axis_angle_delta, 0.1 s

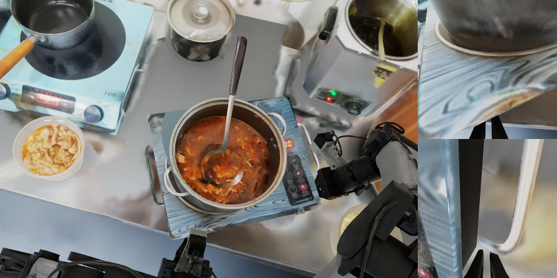R 323 -304 40, -9 30 -95, 46 -84 -30, 10. L 143 -36 28, 90 6 -42, 3 -100 -7, 9. Camera 11 6 872, 41 -4 -91, 21 -97 13

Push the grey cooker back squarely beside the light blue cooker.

right position: 0.0 -0.2 0.2; rotation: 0.71 0.71 -0.01 0.4; gripper: 1.0
left position: 1.3 1.1 0.6; rotation: 0.68 -0.66 0.34 4.4; gripper: 0.9
